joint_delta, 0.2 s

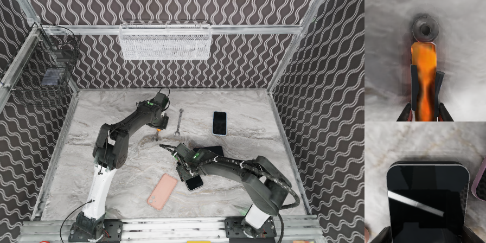R joints 49 98 56 -35 8 25, 234 -70 25, 24 7 -97, 40 -92 3, 71. L joints -27 137 113 -47 -4 -11, 486 74 18, 30 -7 -95, -26 -96 -1, 28. Camera -101 -9 935, 55 -3 -83, -2 -100 2

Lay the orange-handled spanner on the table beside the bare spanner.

R500500501499500500487 L500499499508501499477
